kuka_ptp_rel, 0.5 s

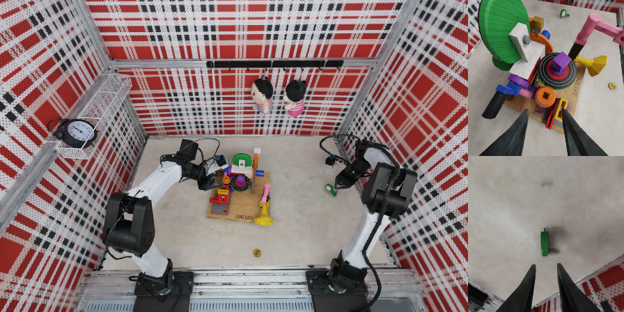R joints -23 121 96 -68 -10 -62, 373 -427 69, 1 18 -98, 64 -76 -13, 33. L joints -13 94 70 -41 39 53, 344 116 168, 18 -69 -70, -97 -26 0, 52. Camera -126 56 880, 64 0 -77, -1 -100 0

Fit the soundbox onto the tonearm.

R: PTP_REL {A1 0.43, A2 0.08, A3 -1.75, A4 1.99, A5 -0.06, A6 0.36}
R: GRIP(34.2)
L: GRIP(51.7)
